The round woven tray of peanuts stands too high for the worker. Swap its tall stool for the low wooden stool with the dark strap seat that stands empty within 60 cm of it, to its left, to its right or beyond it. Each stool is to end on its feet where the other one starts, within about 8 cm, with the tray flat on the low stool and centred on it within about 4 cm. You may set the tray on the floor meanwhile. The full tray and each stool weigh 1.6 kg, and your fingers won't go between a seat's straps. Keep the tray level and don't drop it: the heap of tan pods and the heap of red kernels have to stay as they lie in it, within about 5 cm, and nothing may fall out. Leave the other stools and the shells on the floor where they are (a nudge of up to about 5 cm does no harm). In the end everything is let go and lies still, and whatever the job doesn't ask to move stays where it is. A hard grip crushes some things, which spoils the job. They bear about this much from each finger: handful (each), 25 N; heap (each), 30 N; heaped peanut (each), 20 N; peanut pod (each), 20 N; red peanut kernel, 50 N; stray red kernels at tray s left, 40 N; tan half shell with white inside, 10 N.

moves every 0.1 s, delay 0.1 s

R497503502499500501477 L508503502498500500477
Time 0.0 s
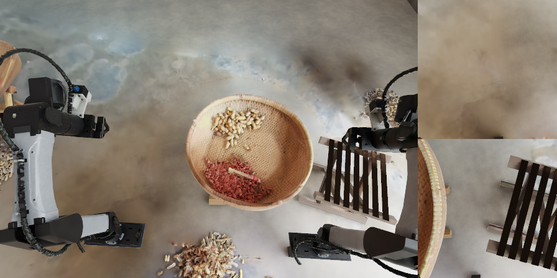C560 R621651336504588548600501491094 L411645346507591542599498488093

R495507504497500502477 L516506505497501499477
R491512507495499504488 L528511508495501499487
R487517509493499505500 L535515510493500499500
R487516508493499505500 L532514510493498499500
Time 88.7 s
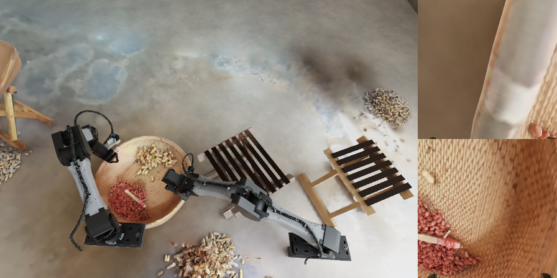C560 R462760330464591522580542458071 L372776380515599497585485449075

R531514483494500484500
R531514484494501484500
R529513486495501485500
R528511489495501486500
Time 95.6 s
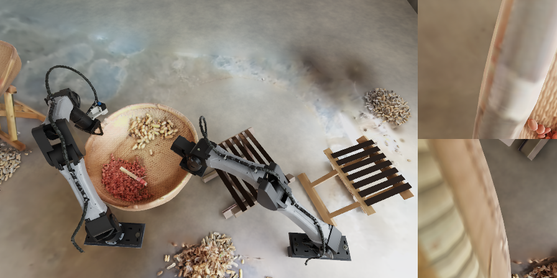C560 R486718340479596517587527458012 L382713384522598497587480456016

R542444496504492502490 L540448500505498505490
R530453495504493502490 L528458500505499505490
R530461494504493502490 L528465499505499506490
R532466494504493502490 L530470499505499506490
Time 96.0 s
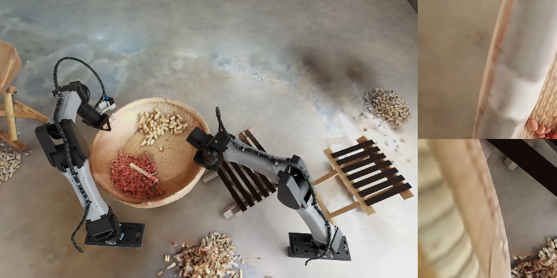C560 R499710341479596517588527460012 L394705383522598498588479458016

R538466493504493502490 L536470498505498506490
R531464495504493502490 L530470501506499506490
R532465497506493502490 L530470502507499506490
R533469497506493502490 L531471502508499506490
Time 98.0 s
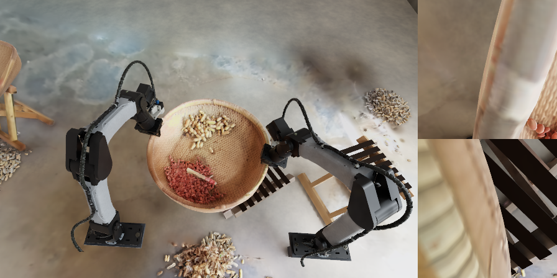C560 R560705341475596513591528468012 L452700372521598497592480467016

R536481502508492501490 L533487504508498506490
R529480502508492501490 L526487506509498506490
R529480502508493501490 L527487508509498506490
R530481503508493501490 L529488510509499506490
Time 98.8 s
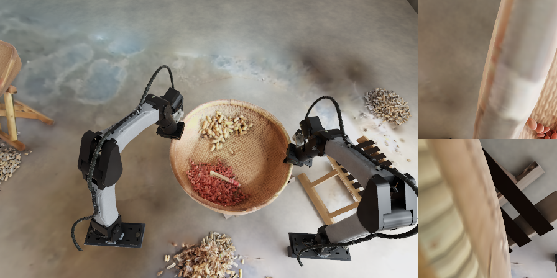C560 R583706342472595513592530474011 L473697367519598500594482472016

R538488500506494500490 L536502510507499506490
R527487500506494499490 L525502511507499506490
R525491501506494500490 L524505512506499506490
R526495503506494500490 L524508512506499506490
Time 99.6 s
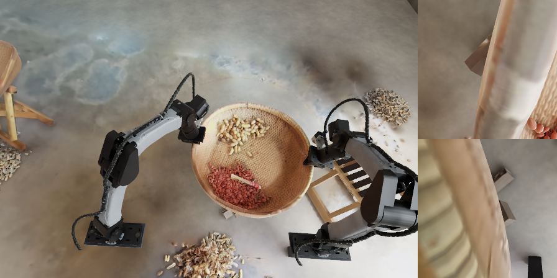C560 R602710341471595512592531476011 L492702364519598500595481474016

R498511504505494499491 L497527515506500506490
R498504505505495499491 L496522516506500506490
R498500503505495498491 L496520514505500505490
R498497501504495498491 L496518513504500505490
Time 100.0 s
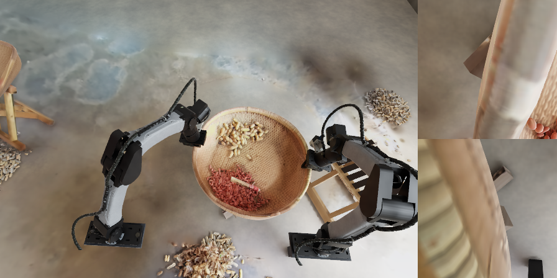C560 R603716341471595512592532476011 L493707364519598499595482474016

R497498499503495498491 L496519511504500505490
R497497499502495499491 L496519510503500505490
R497498498502495499491 L495519509503500506490
R497497497501495499491 L495519508502500506490
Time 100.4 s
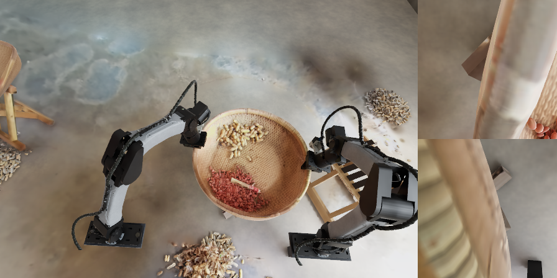C560 R603718341471595511592531475011 L493710363519598499595481474016

R497497497501495499491 L495519508502500506490
R497496498502495499491 L495518508502500506490
R496494499502495499540 L495516508503500506540
R496493499503495499540 L494514509503500506540
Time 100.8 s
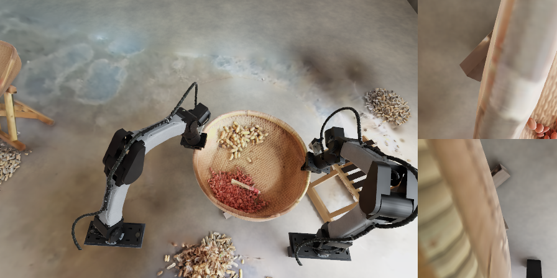C560 R604720340472596510593530477021 L493712363518598498595482474025

R496491500503497500540 L495512509503500505540
R496491500502501501527 L496512508501501503522
R496491500501503501520 L497512508501501502516
R496491500500505502507 L497512508501501502506
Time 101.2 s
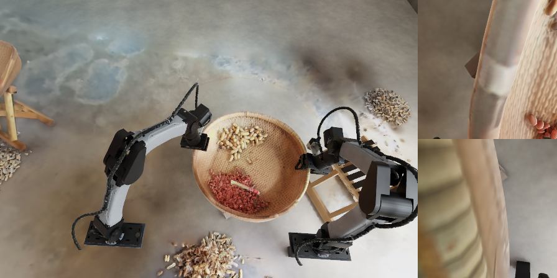C560 R603720340473596509595528485075 L493712363516599500596485475074

R496492500500505502500 L497511507
R497494500500505502500 L498511506
R497497500499503502500 L499510504
R497498500 L499507503
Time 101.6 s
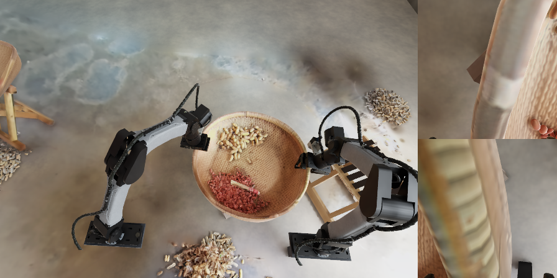C560 R603718340473596511594529482075 L492714364514599500596486474075

R498499500 L500502502
L500498502
R499500502 L500498502
L499498501
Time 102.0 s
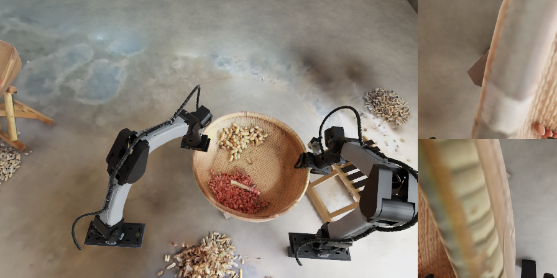C560 R602718340472595511594530481075 L493715364514599500595487473075

L500498501
L500498501
L500498500
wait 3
R500492500 L500489499
R500483499 L500480499
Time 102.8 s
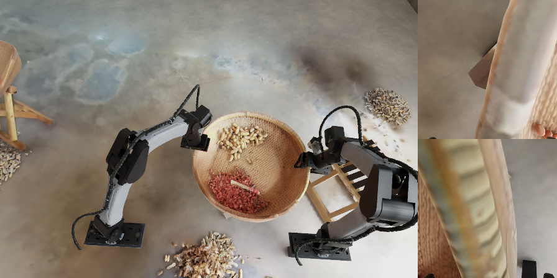C560 R602717340472595511593530481075 L492715364514599500595486473075

R503464499 L497461499
R506449496 L492447498
R514441493503500499500 L482439496502500499500
R522440489506500498500 L473436494504500497500
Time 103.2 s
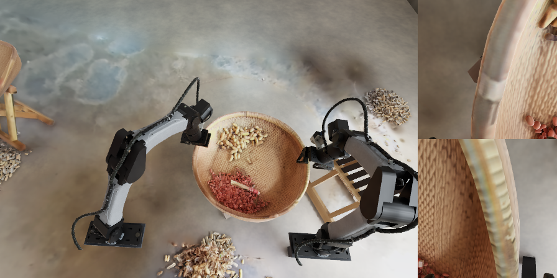C560 R603704343472595513594530482075 L492704367515599502595486473075

R528452485506500498500 L467441491506500496500
R530461485506499499500 L466450492507501495500
R525471487505498499500 L470466491505502497500
R521476490505497499500 L476477492503502498500
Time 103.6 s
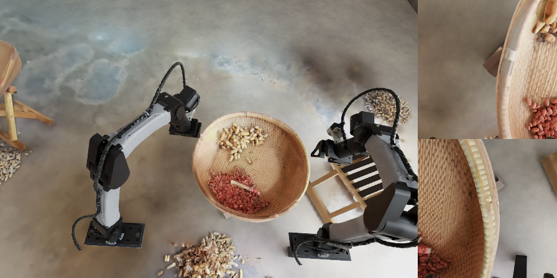C560 R613691341474594521594530482075 L482687367520597511595483474075

R514481493504497499500 L484485493502502498500
R511484494504497499500 L488489492501502498500
R507489495503498500500 L493491492
R504492495 L497492493
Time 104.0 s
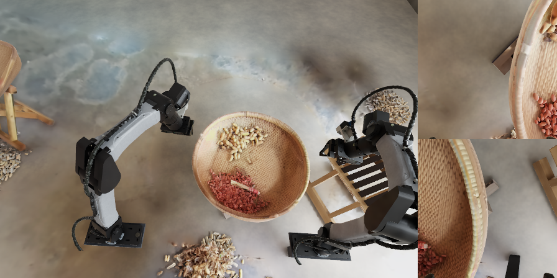C560 R617687340474594522594530484075 L477684367520597513595484473075

R502493497 L500494493
R502493498 L500495493
R502493498 L500495493
R502494498 L500495494
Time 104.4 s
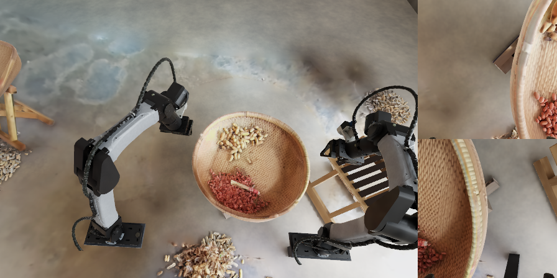C560 R616687339473594522594530485075 L477683366521597513595483473075

R502495498 L501495496
R501496499 L501498498
hold
L500502499
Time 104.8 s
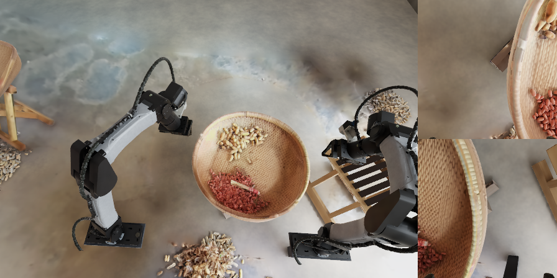C560 R617685339474593524594530485075 L477682365522597513594482472075

hold
hold
hold
hold
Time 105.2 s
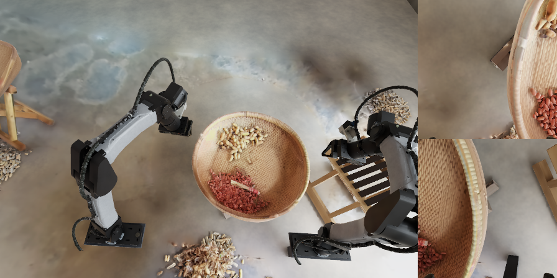C560 R617685339474593524594530486075 L477682365522597513594482472075

hold
hold
hold
hold
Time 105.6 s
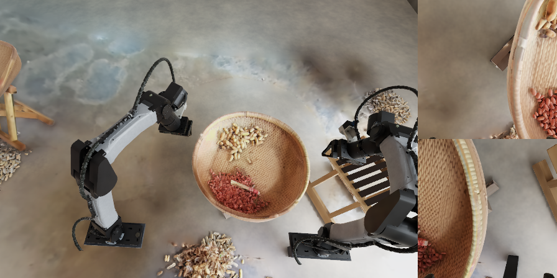C560 R617685339474593524594530486075 L477682365522597513594482472075

hold
hold
hold
hold
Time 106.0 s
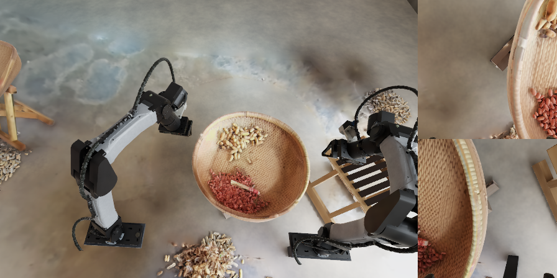C560 R617685339474593524594530486075 L477682365522597513594482472075

hold
hold
hold
hold
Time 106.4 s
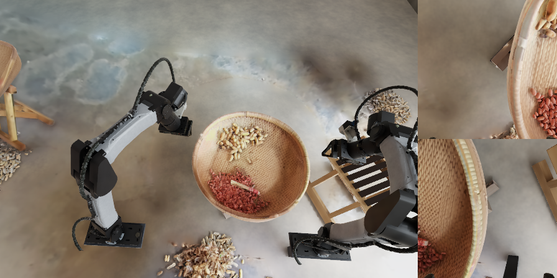C560 R617685339474593524594530486075 L477682365522597513594482472075

done
